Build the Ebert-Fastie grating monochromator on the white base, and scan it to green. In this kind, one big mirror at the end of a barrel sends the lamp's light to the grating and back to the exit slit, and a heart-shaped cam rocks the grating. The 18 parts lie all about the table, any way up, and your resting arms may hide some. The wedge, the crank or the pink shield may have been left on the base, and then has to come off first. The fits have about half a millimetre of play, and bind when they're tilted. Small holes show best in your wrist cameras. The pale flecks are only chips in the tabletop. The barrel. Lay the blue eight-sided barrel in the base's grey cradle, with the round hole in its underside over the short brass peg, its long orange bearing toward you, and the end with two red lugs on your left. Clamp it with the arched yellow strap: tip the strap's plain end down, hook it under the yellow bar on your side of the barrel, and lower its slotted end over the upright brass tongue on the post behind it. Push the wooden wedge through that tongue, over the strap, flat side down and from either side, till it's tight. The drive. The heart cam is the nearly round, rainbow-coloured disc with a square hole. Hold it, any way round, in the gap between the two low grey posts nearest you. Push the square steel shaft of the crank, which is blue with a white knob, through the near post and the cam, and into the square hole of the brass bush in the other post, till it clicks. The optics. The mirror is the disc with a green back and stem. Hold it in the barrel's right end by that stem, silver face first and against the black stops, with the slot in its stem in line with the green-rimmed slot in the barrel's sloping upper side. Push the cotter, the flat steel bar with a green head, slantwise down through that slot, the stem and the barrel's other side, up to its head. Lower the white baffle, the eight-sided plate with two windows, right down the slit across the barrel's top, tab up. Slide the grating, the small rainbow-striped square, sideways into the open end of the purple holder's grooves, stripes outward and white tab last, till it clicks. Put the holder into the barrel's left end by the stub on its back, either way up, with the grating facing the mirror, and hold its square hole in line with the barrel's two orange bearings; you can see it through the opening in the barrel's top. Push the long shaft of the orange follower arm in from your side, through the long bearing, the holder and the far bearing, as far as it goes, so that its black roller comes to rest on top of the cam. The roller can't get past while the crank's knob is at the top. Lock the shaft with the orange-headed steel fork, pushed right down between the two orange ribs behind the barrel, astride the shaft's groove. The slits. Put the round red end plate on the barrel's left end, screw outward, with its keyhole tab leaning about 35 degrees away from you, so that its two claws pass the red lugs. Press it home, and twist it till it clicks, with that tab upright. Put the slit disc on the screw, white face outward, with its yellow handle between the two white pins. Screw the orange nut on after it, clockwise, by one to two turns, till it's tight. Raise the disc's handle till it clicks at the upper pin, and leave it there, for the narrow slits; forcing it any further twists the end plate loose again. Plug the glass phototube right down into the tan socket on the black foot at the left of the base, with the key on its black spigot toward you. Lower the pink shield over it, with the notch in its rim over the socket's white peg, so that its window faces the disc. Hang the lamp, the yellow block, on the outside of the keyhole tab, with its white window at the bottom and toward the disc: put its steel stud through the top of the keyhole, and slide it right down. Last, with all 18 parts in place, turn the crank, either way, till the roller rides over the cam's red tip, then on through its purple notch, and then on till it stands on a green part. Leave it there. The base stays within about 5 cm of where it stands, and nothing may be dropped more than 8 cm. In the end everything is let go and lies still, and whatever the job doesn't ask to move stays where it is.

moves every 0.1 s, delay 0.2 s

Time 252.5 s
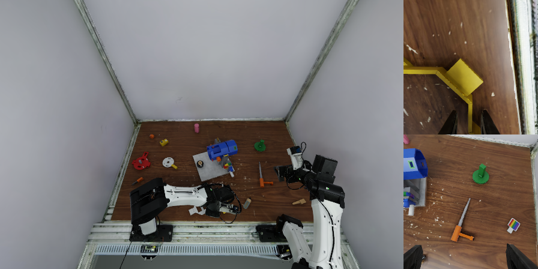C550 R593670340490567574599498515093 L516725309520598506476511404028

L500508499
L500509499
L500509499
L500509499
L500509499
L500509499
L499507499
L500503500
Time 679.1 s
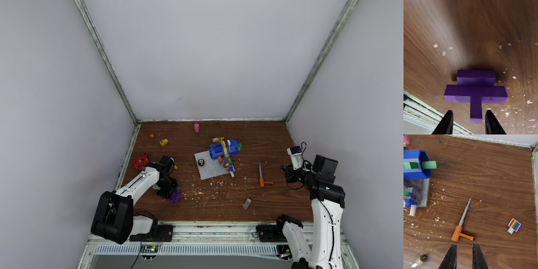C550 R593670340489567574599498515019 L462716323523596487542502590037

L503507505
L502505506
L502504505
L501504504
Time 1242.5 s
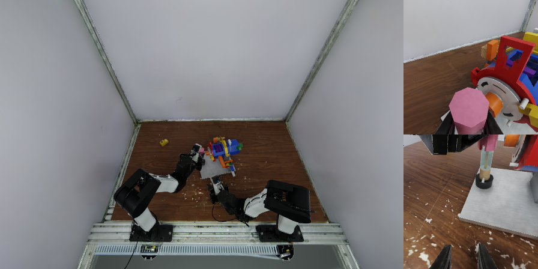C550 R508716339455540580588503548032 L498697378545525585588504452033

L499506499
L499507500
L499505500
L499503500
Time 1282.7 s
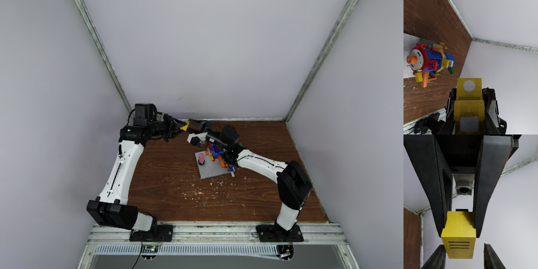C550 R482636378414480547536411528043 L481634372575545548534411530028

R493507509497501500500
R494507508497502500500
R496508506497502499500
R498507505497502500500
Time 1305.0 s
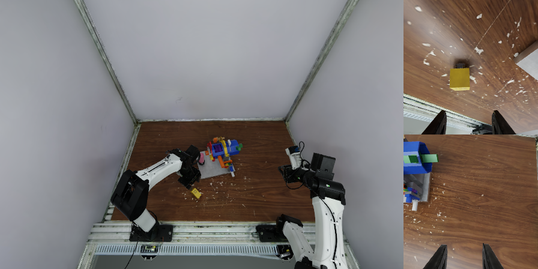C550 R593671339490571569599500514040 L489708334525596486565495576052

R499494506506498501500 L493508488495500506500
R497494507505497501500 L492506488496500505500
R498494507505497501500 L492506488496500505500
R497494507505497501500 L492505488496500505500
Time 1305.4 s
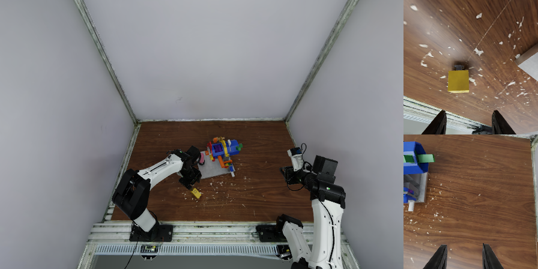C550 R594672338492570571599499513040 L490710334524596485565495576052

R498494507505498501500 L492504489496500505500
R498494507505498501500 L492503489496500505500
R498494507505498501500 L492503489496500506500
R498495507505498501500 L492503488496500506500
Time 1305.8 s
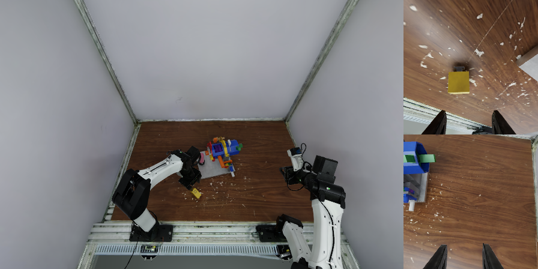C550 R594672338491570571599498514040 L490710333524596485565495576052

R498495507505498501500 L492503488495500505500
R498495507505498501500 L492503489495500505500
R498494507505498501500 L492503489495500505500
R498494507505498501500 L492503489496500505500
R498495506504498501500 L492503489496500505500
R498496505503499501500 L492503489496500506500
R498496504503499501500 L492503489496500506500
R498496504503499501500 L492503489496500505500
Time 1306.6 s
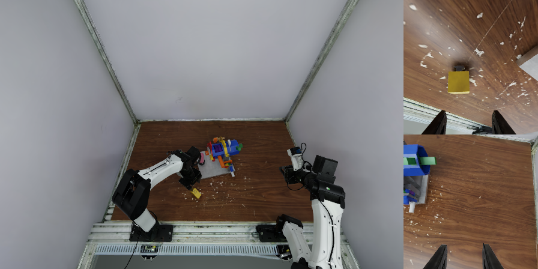C550 R594671339491569572599498514040 L490710333524596485565495576052

R499496504503499501500 L492503489495500505500
R499496504503499501500 L492503489495500505500
R499497504503499501500 L492503489496500505500
R499497504503499501500 L491503489496500505500
R499497504503499501500 L491503489496500505500
R498496504503499501500 L491503489496500505500
R499496504503499501500 L491503489496500506500
R499496504503499501500 L491503489496500506500
R499496504503499501500 L492503489496500505500
R498496504503499501500 L492503489495500505500
R498496504503499501500 L492504489496500505500
R499497503 L493504490496500505500
R499498503 L492504489496500505500
R499498503 L493503490496500505500
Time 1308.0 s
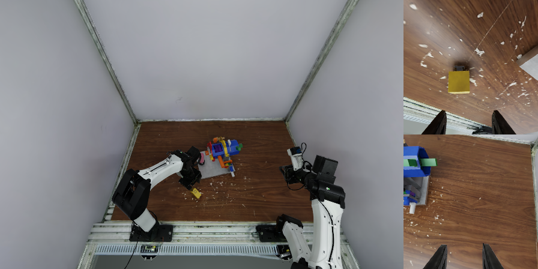C550 R594671340490568573599498515040 L490710333524596485565495576052

R499498502 L493503490496500505500
R499498502 L493503490496500505500
R499498502 L493503490496500505500
R499498502 L493503490496500505500
R499498502 L493503491496500504500
R499498502 L494503493497500503500
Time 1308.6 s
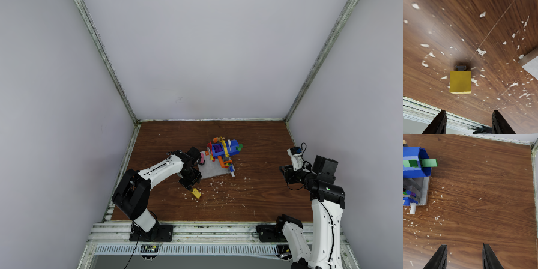C550 R593671340490567573599498515040 L490710333523596484565496576052

R500499502 L496502496498500502500
L497502497
L498502498
L498502498
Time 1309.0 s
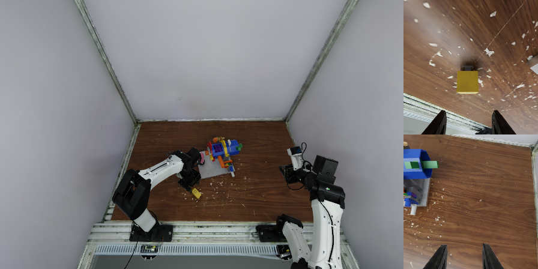C550 R593670340490567574599498515040 L489711331521596482565499576052

L498502498
L498502498
L498502498
L498501499
L498501499
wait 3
L501508498
L503516497
L506522497
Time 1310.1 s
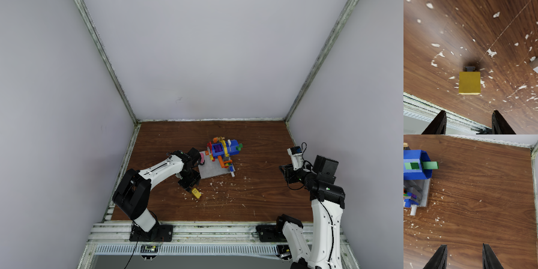C550 R593670340489566574599499515040 L488711331521596482565501576052

L509522500
L510516504503500498500
L510512506504499497500
L509510506504499497500
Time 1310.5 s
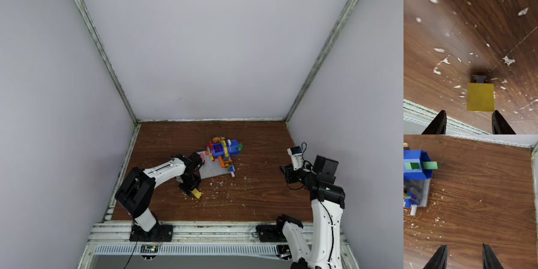C550 R593670340489566574599499515040 L488718328518596478566505575052

L508509505503499497500
L508509505503500498500
L507507505502500498500
L507507504502500498500
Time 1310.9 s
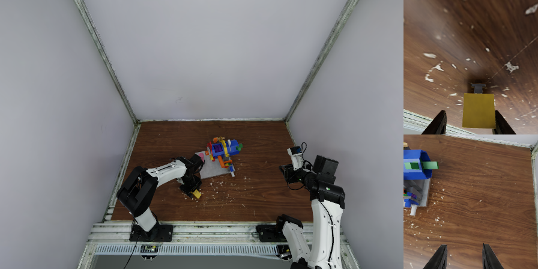C550 R593670340489566574599499515040 L489721328519596480565503576052

L507508503502500498500
L506507502
L506505503
L505502504502499498500
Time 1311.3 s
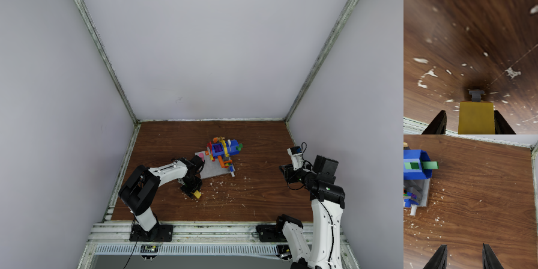C550 R593670340489566574599499515040 L490723327519596480565503576052

L505500505502499498500
L505500504
L504500503
L504500503
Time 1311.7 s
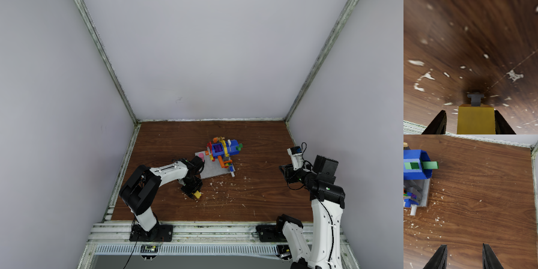C550 R593670340489566574599499515040 L490724327519596480565503576052

L504500503
L504500503
L504500503
L504500503
L503500502
hold
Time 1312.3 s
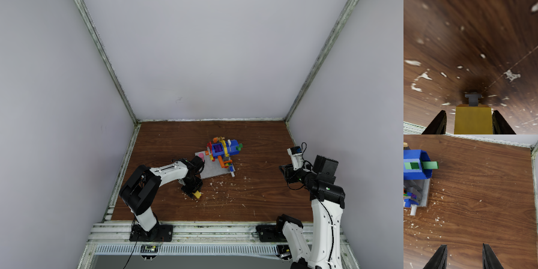C550 R593670340489566574599499515040 L491724328520596481565502576052

hold
L501500500500500500463
L501500500500500500463
L500500500500500500480
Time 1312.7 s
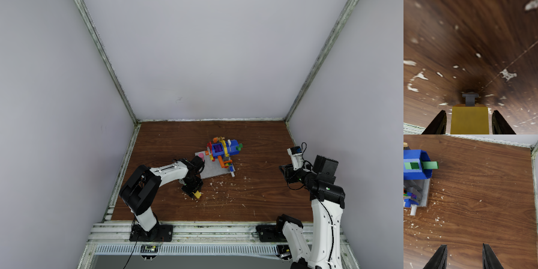C550 R593670340489566574599499515040 L491724328520596481565501576044

L500500500500500500488
L500500500500501500488
L500500500500500500488
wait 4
R491491505501493499500 L500491500
R483482510502487498500 L500482500
R473480518503481497500 L500474500
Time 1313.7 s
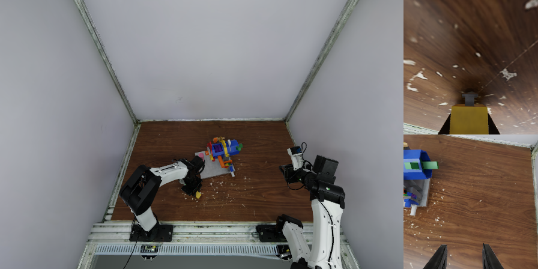C550 R593670340489566574599499515040 L491724328520596481565501576028

R465480523505476497500 L501466501
R464487522506478497500 L502456507504501497490
R467490520507480497500 L501450512505501497490
R469488519508482497500 L500447515506501496490
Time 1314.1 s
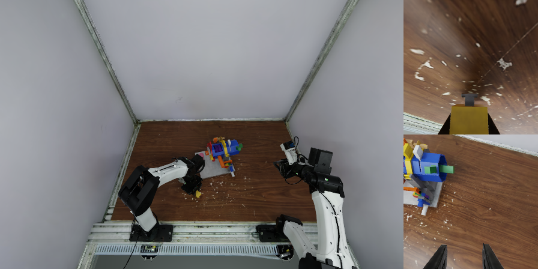C550 R586668346477567570595499532040 L491720328520596481565502576028

R478487514507488497500 L498460511505502498490
R476488514507488498500 L491464514506503498490
R472489515508487498500 L485464517507504499490
R467491516508484498500 L483458525510505498490
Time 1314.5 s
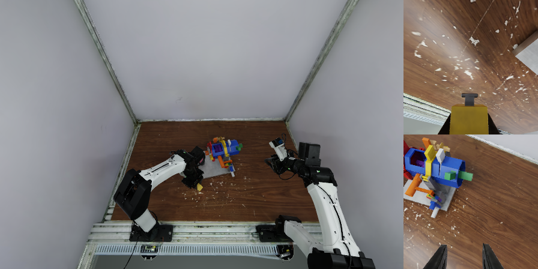C550 R577670350466567566588498547040 L493708333523596486565495576028

R462493516509483498500 L480456531513508497490
R459495516509483498500 L476459531515511498490
R459496514509484498500 L475466529514512499490
R459500512508485498500 L475471527514514500490
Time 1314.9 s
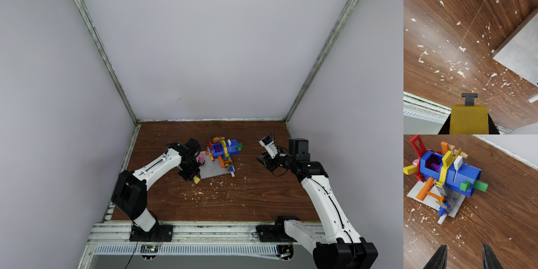C550 R567671355457565562580496560040 L489699341525597493567488573028

R459504510507486499500 L477473526515516500490
R460507509507486499500 L478475526515516500490
R461511508507488499500 L479478525515517500490
R462514508507489499500 L481478525515518500490
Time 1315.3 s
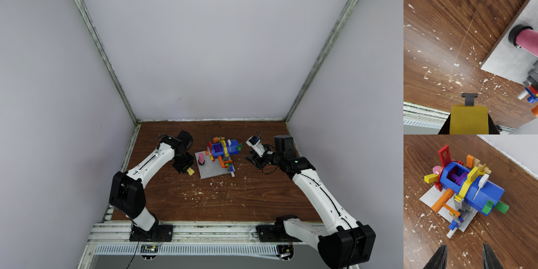C550 R553673357446563556568493573040 L482693349525597500574481565028

R464514507507490499500 L483480524514518500490
R477507507506495499500 L483480527516520500490
R489499507506498499500 L482482529517523501490
R497494506506500499500 L484484530517525501490
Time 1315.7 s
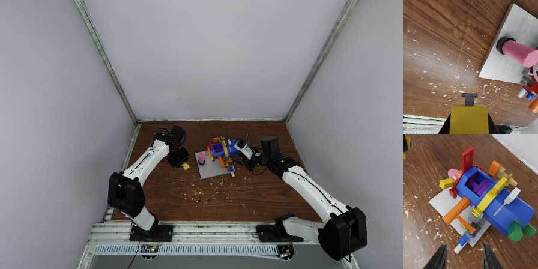C550 R542679358439562549558492581040 L476690355526596507582475552028

R498495504504500499500 L487485530517527501490
R499496502503500499500 L491486530518528501490
R499497502503500498500 L494485529519529500490
R499497502503500498500 L498484529519529499490
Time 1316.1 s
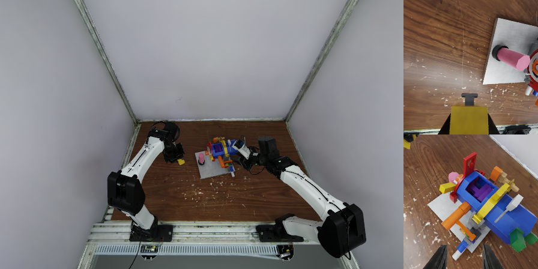C550 R540679359438560551557490581040 L470688361526596512591472531028

R499497502503500498500 L500484529520529498490
R499497502 L503484528520529498490
R499497501 L505484527520529498490
R499497501 L508483526520529497490
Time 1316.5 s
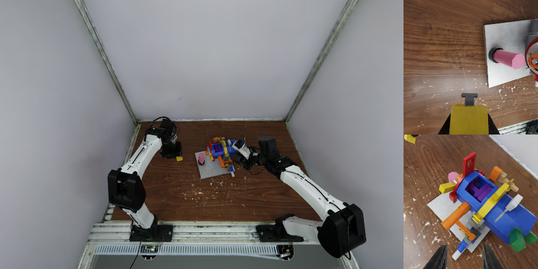C550 R540679359439560551557490581040 L468687366529594516595470504028

R499497501 L510482526521528497490
R499497501 L512482525521528496490
R499497501 L514482524521528496490
R499497501 L516481524521528496490
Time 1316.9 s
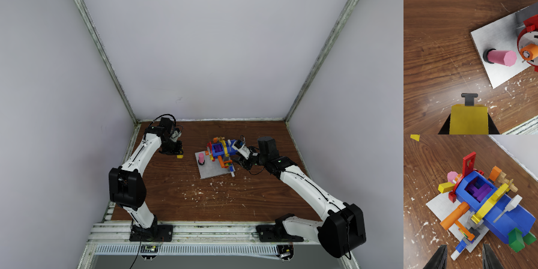C550 R540679359439561551557488581040 L469687370534592519593471476028

R499497500 L517481523521528496490
R499497500 L519481521521527495490
R499497500 L521481519522527494490
R500497500 L523481517521527494490
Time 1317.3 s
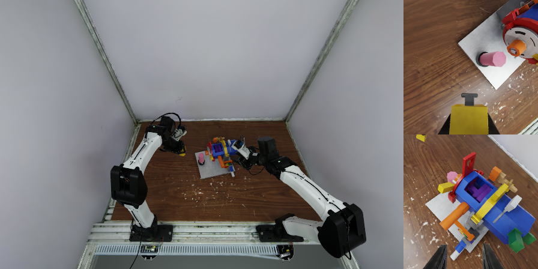C550 R540679359440561552557488581040 L472686374540589520583473451028

R500497501 L525481516521527494490
R500497500 L528483514521527493490
R500497500 L530482513521527493490
R500497500 L531482512521526492490
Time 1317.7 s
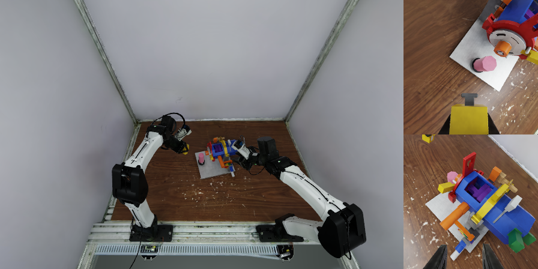C550 R540679359440561552557488581040 L476686376547586521569478431028

R500497500 L531483510521526492490
R500497500 L532485509520525491490
R500497500 L533487507520525491490
R500497500 L532496504518523491490
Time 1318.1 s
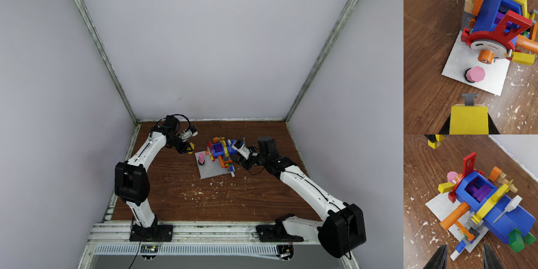C550 R540679359440561552557488581040 L483686377555581519551486415028

R500497500 L529502501516520491490
R500497500 L525506501514517492490
R500497500 L518499504512512492490
R500497500 L519491509511509493490
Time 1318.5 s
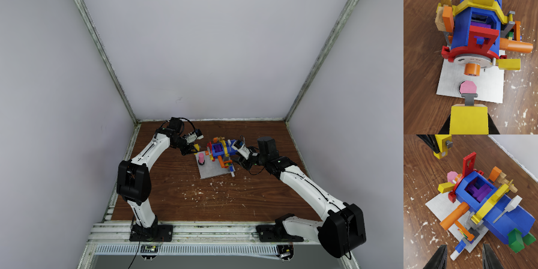C550 R540679359440561552557488581040 L490688376562577516533493406028

R500498500 L519487510509506493490
R499498500 L520487510507505494490
L519486510507504494490
L517484512507503494490
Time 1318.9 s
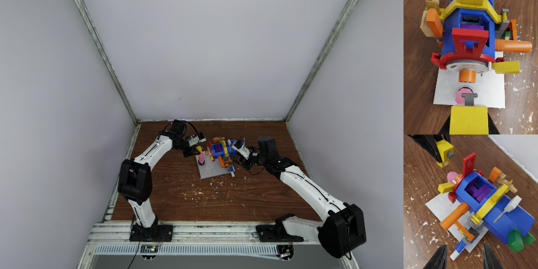C550 R540679359440560552557487581040 L494691375564575515527496404028

L517482513507502494490
L517481514507502494490
L515482513507502495490
L511483512507501495490
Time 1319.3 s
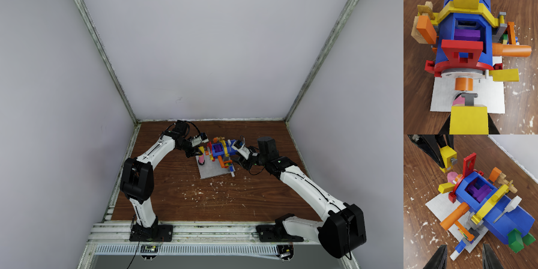C550 R540679359440560552557487581040 L497692376565575514526496403028

L508483511506501495490
L507483511506501495490
L507484511506501495490
L506484510506501495490
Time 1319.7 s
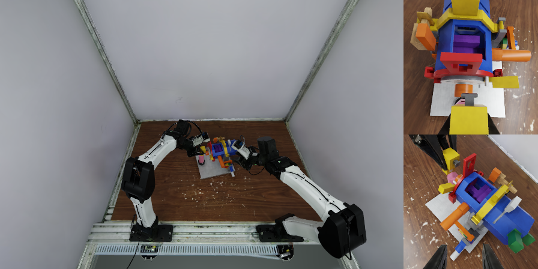C550 R540679359440560552557487581040 L499691376565575514525496403028

L506484510506501495490
L506484510507501495490
L506484510507501495490
L506484510506501496490
L506484509506501496490
L506484509506501496490
L506484509506501496490
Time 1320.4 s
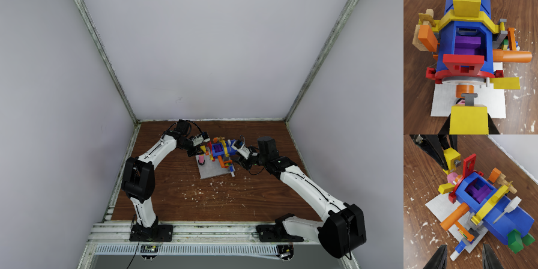C550 R540679359439560552557487581041 L499691376565574515526496403028

L506485509506501496490
L506485509506501496490
L505485508506501496490
L505486508505502496490
L505486507505502496490
L505486507505502496490
L505488506504501497490
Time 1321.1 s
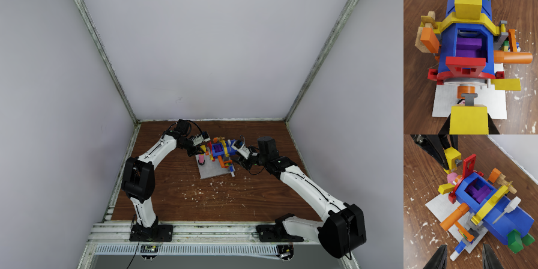C550 R540679359439560552557487581041 L499691377566574515526497403028

L505489506504501497490
L505489506504502497490
L504489506504501497490
L504489506504501497490
L504490505504502497490
L504490505504501497490
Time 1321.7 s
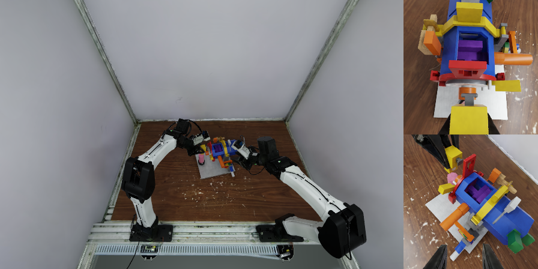C550 R540679359439560552557487581041 L499690377566573516526498403028

L504490505504501497490
L504490505504501497490
L504490505504501497490
L504490505504501497490
L504490505504501497490
L503491504503501497490
L503492502502501497490
L503493501502501498490
L502493501
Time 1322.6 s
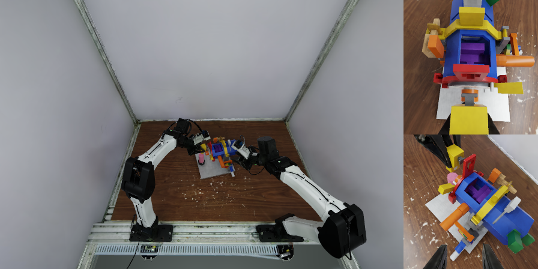C550 R540679359439560552557487581041 L500689378567573517525500403028

L502493501
L502494501
L502493501
L502493500
L502493500
L502494500
L502494500
L502494501
L502494500
L502494500
L502494500
L502494500
L502494500
L502494500
L501494500
L501495500
L501496500
L500497500
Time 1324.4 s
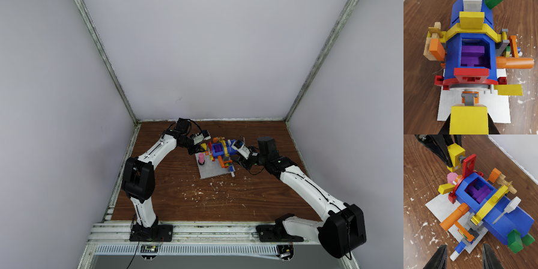C550 R540679359439560552557487581041 L500689379567572517525500403028

L500497500
L500497500
L500497500
L500497500
L500497500
L500497500
L500498500
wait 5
L502498499500501498490
L504496499499501497490
L506497500
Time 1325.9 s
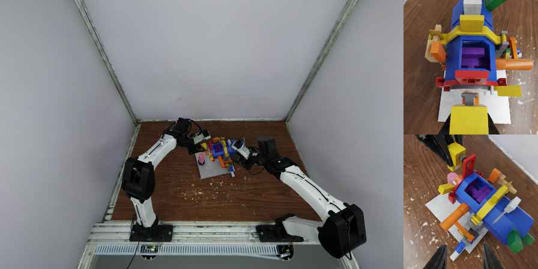C550 R540679359439560552557487581041 L501688379568571518525500403028

L508498501
L506500501
L504502501
L501504501
